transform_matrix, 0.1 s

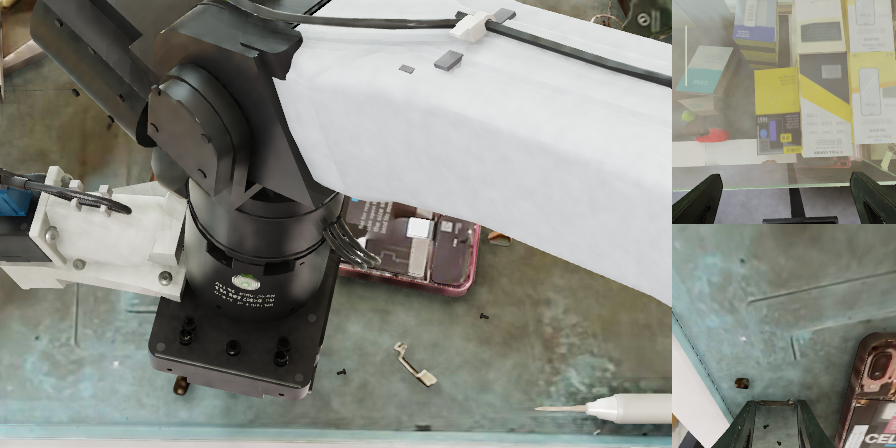R 280 -69 16, 0 -2 -100, 97 -26 0, 32. L 275 347 305, 47 -2 -88, -2 -100 1, 92. Camera 2 -4 700, 44 -15 -89, -7 -99 13
right matrix: 0.258 0.966 -0.005 0.280 0.966 -0.258 -0.015 -0.069 -0.016 -0.001 -1.000 0.016; gripper: 0.032
left matrix: 0.881 -0.019 0.474 0.275 -0.013 -1.000 -0.016 0.347 0.474 0.008 -0.881 0.305; gripper: 0.092

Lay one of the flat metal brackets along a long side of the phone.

right matrix: 0.257 0.966 -0.029 0.278 0.966 -0.258 -0.025 -0.069 -0.031 -0.022 -0.999 0.009; gripper: 0.025
left matrix: 0.880 -0.019 0.474 0.275 -0.013 -1.000 -0.016 0.347 0.475 0.008 -0.880 0.305
